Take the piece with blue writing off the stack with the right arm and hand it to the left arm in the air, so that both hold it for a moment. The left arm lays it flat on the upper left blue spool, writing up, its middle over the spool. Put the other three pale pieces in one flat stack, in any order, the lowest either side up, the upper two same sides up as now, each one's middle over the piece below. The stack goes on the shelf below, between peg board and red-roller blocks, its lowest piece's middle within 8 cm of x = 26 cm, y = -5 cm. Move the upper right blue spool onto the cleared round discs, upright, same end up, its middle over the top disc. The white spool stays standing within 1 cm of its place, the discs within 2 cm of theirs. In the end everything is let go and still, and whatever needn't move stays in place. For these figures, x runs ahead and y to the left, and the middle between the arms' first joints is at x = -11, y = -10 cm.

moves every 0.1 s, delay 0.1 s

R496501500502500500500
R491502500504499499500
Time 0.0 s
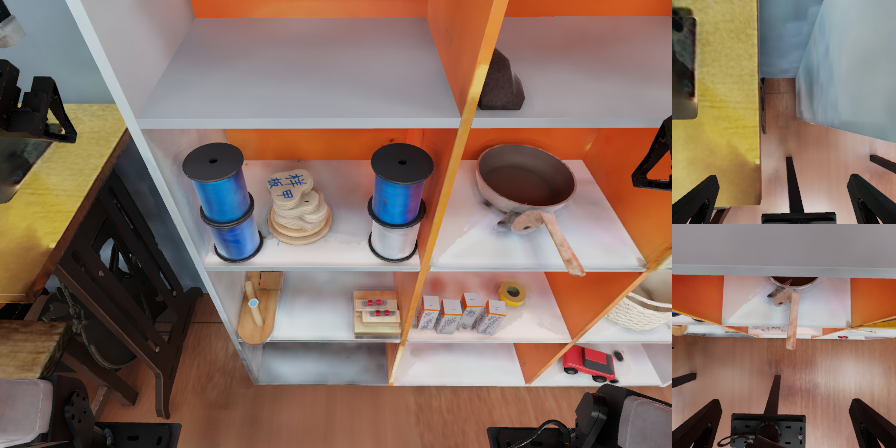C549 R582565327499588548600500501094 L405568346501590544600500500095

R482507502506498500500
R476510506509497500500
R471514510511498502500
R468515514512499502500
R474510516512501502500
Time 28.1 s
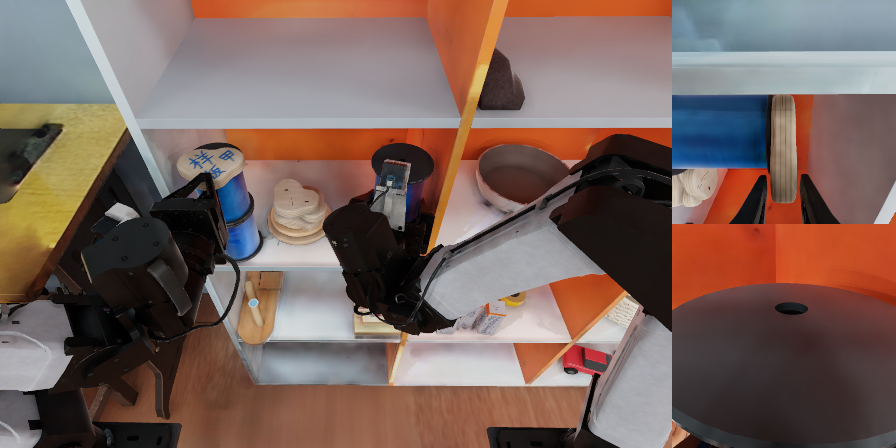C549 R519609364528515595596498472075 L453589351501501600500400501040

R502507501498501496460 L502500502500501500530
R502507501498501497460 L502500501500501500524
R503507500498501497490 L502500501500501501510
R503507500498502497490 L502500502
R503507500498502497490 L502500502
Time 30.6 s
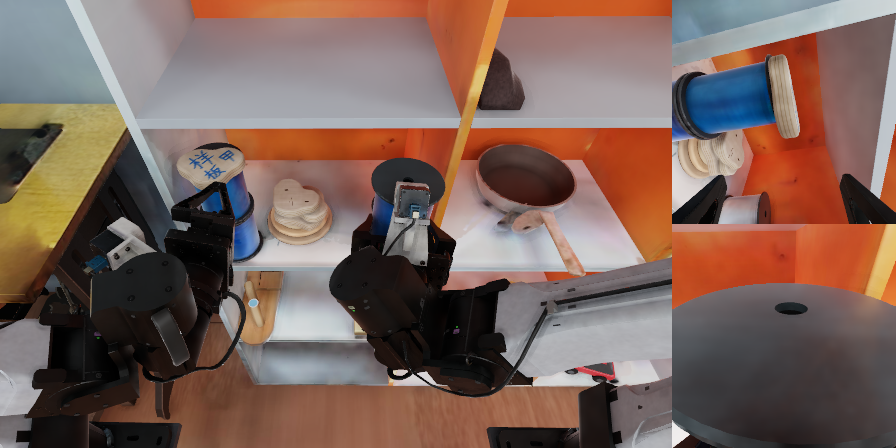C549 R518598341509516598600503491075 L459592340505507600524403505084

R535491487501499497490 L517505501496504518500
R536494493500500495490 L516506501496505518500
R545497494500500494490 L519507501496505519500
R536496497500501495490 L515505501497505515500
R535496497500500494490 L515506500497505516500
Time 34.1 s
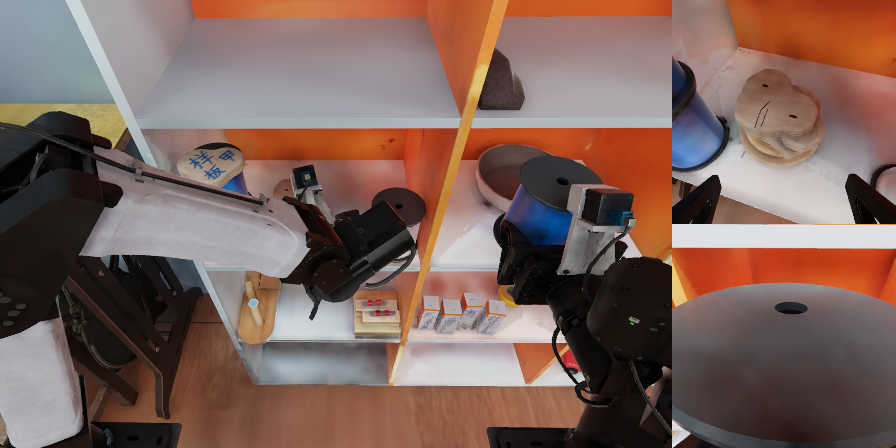C549 R557591335501514599600500499075 L482621358475552582595497531092

R501497500 L493500509502495504500
R501497500 L494499507502496504500
R500498500 L495498505502497504500
R500498500 L495499504502497504500
R501498500 L495499504502497504500
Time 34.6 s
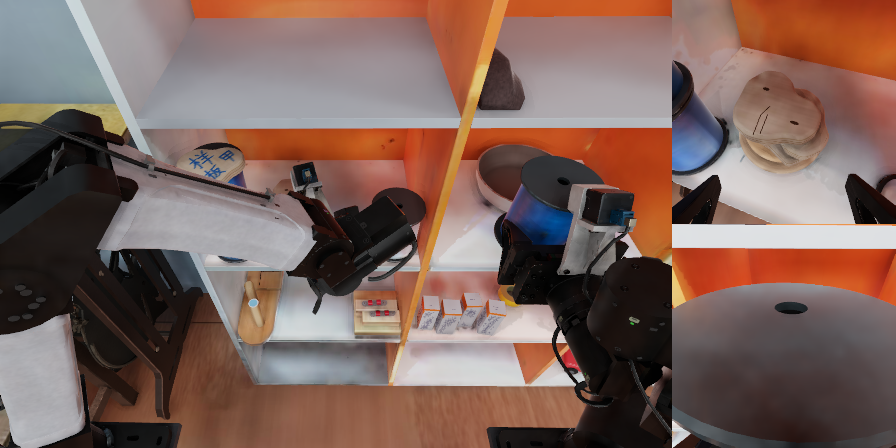C549 R558591335501514599600500499075 L482621359473552581594497533092

R500498500 L495499504502497504500
R500498500 L495498503503497504500
R500498500 L495498504503497504500
R500498500 L495498504502498504500
R500498500 L495499503502498504500
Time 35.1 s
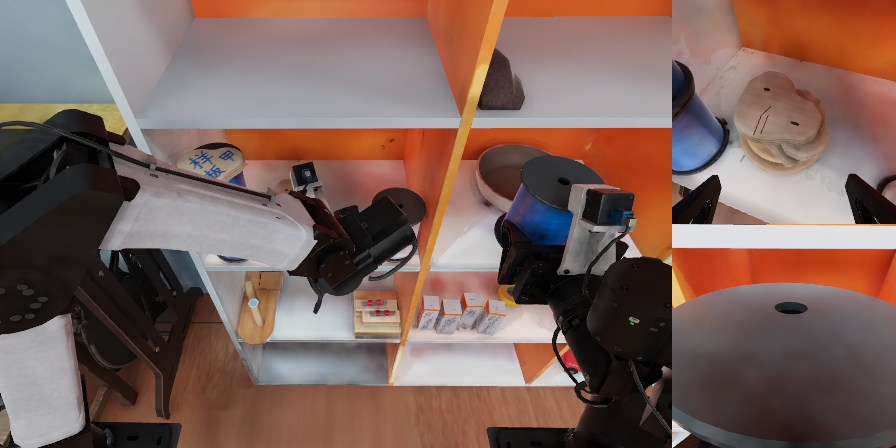C549 R558591335501514599600500499075 L482621359473552581594497534092

R500498500 L495499503502498504500
R500498500 L495499503502498504500
R500498500 L495499503502498505500
R500498500 L495499503502498505500
R500498500 L495499503502498504500
R500498500 L496499503502498504500
R500498500 L495499503502498504500
R500498500 L495499503502498504500
R500498500 L495499503502498504500
R500498500 L495499503502498504500
R500498500 L495499503502498505500
R500498500 L496499503502498504500
R500498500 L497499503501498504500
R500498500 L497499503501498503500
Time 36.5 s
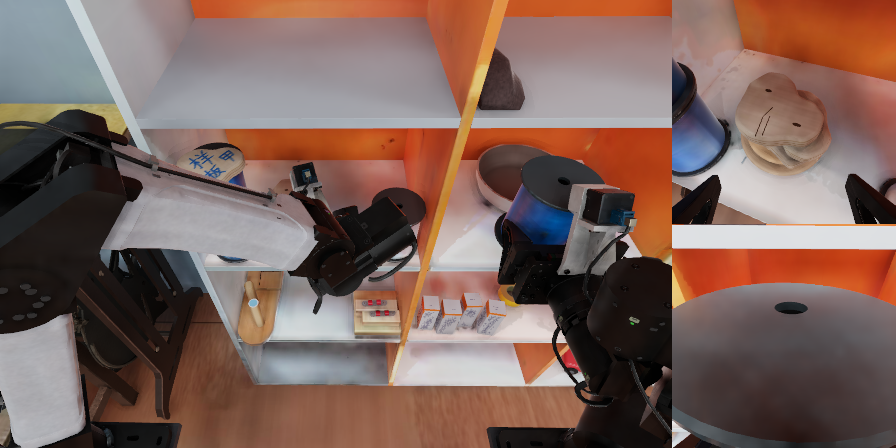C549 R558591335501514599600500499075 L481621359472551581594498534092

L497498503502498503500
L496499502502498503500
L496499502502498503500
L497500502501499503500
L497500502501499503500
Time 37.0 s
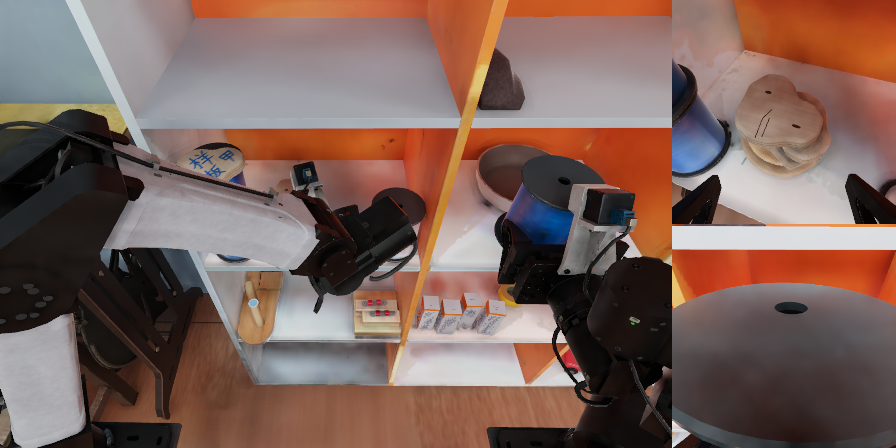C549 R558591335501514599600501499075 L481621360471551581594498535092

L496498506502498503500
L494497510503498503500
L492497515503498503500
L492498519502499503500
L492499520502500503500
L493501519
L495503513
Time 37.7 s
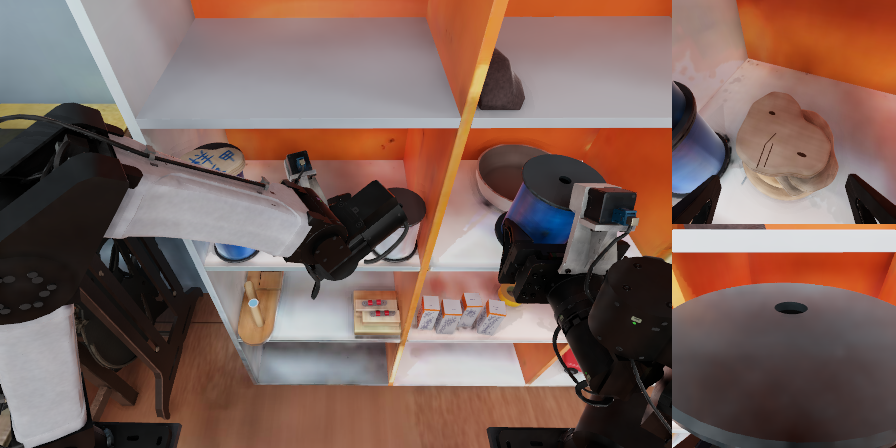C549 R558591335501514599600501499075 L478620365469549581593498537092

L497504511
L498505510
L497506509
L497507509
L497509508498501502500
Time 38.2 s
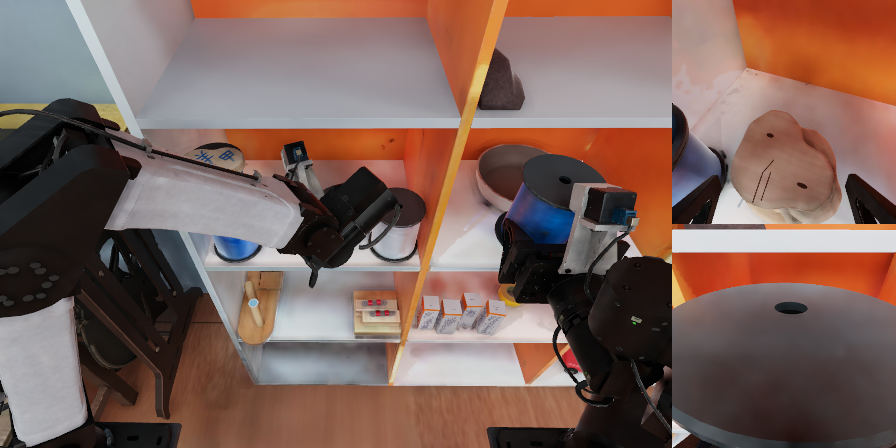C549 R558591335501514599600501499075 L477619370469548582593497537092

L498510508497501502500
L498510507497501502500
L499509506
L500507504
L502506503
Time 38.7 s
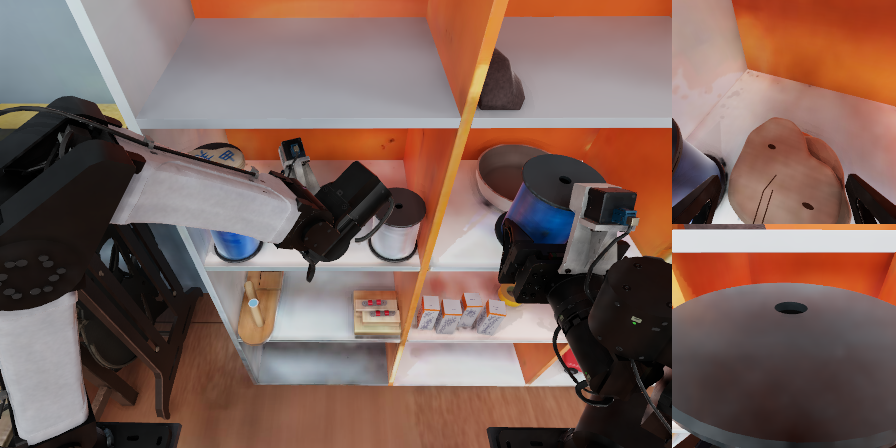C549 R558591335501514599600501499075 L475620372468548582593499537092

L502506502
L501506501
L501506501
L501505501
L501505501
L501505501
L501505501
L501505501
L501505501
L501504501
